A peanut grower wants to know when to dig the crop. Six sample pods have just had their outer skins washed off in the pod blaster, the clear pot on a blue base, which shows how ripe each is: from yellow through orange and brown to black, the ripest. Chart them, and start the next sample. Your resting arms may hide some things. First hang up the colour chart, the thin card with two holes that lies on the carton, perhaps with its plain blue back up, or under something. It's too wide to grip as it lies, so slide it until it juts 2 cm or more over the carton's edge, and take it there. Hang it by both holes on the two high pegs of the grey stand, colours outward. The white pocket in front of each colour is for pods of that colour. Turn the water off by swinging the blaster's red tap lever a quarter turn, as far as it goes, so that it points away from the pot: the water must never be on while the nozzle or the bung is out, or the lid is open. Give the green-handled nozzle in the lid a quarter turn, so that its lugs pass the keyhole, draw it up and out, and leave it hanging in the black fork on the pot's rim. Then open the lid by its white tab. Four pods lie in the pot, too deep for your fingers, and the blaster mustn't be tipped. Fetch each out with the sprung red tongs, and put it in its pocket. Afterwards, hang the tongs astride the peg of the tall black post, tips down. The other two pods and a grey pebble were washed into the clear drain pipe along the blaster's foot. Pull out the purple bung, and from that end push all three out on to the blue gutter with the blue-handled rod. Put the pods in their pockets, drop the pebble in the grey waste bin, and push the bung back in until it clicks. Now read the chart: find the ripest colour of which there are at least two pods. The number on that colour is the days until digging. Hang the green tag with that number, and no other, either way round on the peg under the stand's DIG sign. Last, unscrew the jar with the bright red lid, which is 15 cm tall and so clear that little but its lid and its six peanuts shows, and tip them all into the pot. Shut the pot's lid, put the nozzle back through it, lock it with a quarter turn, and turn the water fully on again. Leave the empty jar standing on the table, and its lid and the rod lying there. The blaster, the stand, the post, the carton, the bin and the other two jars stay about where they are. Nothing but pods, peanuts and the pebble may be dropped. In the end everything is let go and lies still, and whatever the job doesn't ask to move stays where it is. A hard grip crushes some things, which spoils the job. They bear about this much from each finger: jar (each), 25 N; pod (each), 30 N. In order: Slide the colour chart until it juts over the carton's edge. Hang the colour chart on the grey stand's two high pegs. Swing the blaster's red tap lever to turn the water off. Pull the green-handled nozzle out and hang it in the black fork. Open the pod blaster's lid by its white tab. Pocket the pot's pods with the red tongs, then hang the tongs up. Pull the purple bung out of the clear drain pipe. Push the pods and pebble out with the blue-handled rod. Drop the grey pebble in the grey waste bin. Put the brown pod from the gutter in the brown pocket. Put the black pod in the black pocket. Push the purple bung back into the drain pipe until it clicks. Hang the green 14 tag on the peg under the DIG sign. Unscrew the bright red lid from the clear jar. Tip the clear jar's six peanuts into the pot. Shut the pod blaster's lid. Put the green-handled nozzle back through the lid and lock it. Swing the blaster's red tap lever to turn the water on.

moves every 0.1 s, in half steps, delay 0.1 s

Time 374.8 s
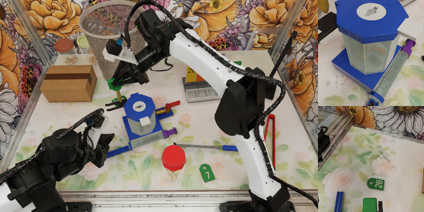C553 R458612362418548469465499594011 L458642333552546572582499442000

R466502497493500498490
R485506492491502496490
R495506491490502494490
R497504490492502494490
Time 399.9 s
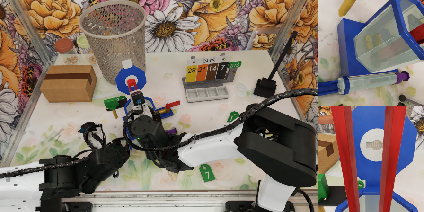C553 R477633357464517592593499536022 L464648331526552581580441512050

R507380523
R508354521
R508344514504502507500
R509348510507502509500
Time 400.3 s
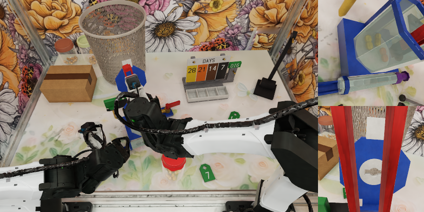C553 R477619359465523591593495537022 L464648331526552581580441512050

R508366508507502509500
R508380508507502509500
R508388508508502512500
R508388508509502518500
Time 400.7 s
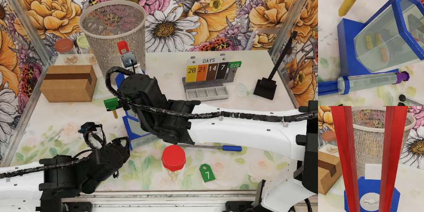C553 R476602360464522591593496537022 L464648331526552581580441512050

R510408506509502518500
R512426505509502516500
R512442505508502514500
R510446506508502514500
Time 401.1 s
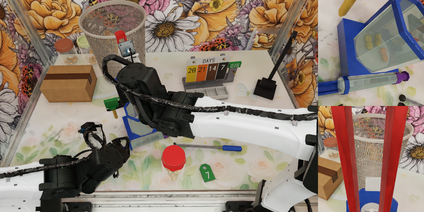C553 R476597360464521591593497537022 L464648331526552581580441512050

R510444506509502516500
R510442506509502516500
R510444506509502516500
R505454503508502514500
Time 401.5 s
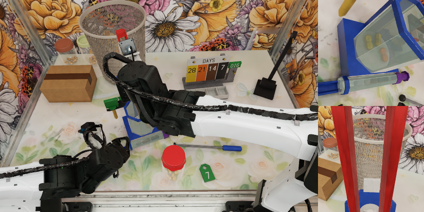C553 R476594360464520591593498537022 L464648331526552581580441512050

R501472502507500510500
R498492501
R498504501
R498510501
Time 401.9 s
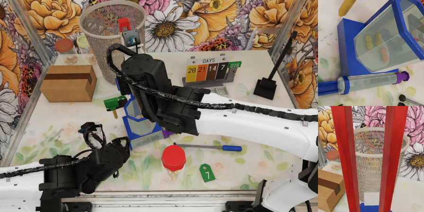C553 R477588361463514592593502537022 L464648331526552581580441512050

R500512500
R500514500
R500514500
R500514500
R500512500
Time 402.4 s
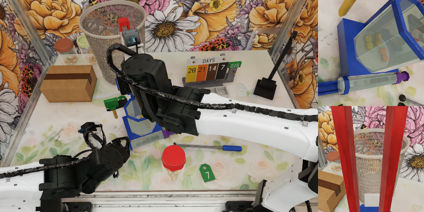C553 R477588361463514592593502537022 L464648331526552581580441512050

R500510500
R500506500
R500504500
hold
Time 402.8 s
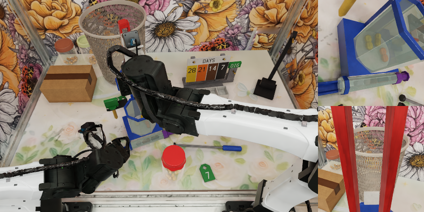C553 R477589361463514592593502537022 L464648331526552581580441512050

hold
R518508514501500502500
R537512527504498505500
R574526548504500505500
R598520560507502509500
R612518566509502510500
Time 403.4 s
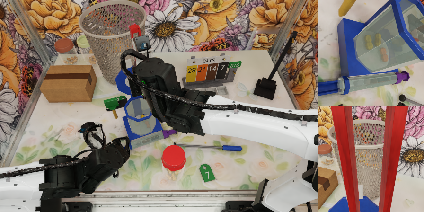C553 R486597366466517593594500534022 L464648331526552581580441512050

R612518566509500510500
R608522567511500509500
R606526566510498507500
R604526568510498507500
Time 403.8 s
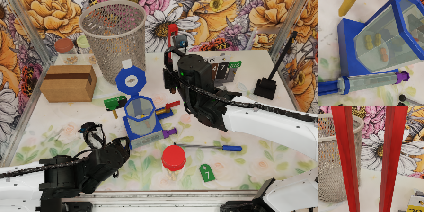C553 R509605379475516595597501526022 L464648331526552581580441512050

R606524568512498507500
R605522570514500504500
R603532571511500503500
R595542571509502502500
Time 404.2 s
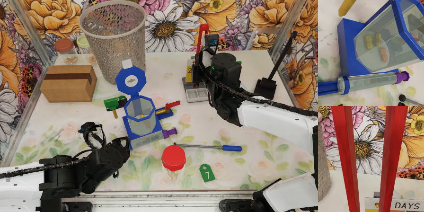C553 R532612391482514597598502518022 L464648331526552581580441512050

R591544566509502502500
R559548548509500502500
R534556532511500501500
R506564515506496500500
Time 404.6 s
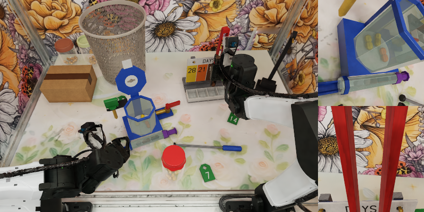C553 R550623401490514599599501510022 L464648331526552581580441512050

R493566506502494499500
R492540502500496500500
R490516503
R491500505
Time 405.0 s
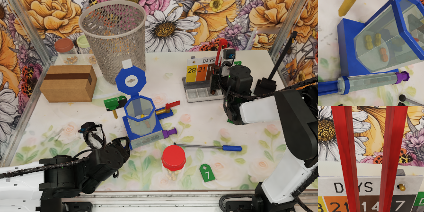C553 R550634401489516598599501511022 L464648331526552581580441512050

R493500504
R495506504500496500514
R495508504498496501506
R492508502
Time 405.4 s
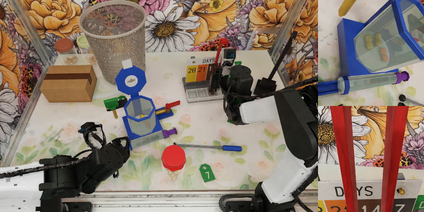C553 R550633402489514598599501511030 L464648331526552581580441512050

R492510502498496501495
R492508502
R497506503
hold
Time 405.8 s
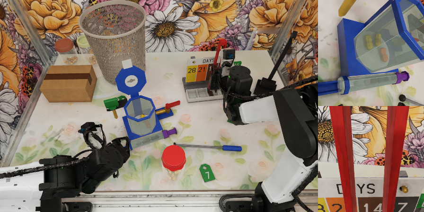C553 R550634402488515598599501512030 L464648331526552581580441512050

R498508501496500499500
R498518499491500498500
R501496498489502497500
R505476496485504498500
R478444479487502497500
